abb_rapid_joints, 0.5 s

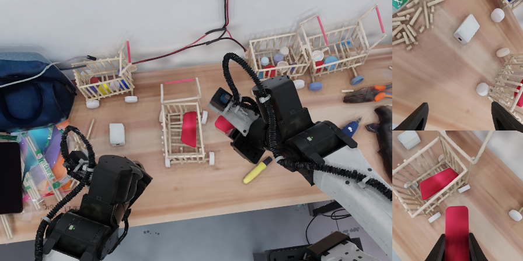R joints 20 72 47 -32 -12 -25, 283 -85 132, 42 39 -82, 74 -67 7, 26. L joints -26 51 28 -35 -8 -66, 216 151 90, 53 -10 -84, 55 -72 43, 77. Camera 53 24 816, 33 -4 -94, -13 -99 0
T_ROB_R: MoveAbsJ [20.4,72.1,47.3,-32.2,-12.4,-24.8], vmax, fine, tool0;
T_ROB_R: g_MoveTo 26.4;
T_ROB_L: MoveAbsJ [-26.4,51.3,28.3,-35.4,-8.5,-66.0], vmax, fine, tool0;
T_ROB_L: g_MoveTo 76.8;

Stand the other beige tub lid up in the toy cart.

T_ROB_R: MoveAbsJ [48.8,90.8,69.2,-41.2,26.4,40.4], vmax, fine, tool0;
T_ROB_R: g_MoveTo 20.9;
T_ROB_L: MoveAbsJ [-4.4,91.2,58.2,-44.9,8.7,-86.3], vmax, fine, tool0;
T_ROB_L: g_MoveTo 77.6;
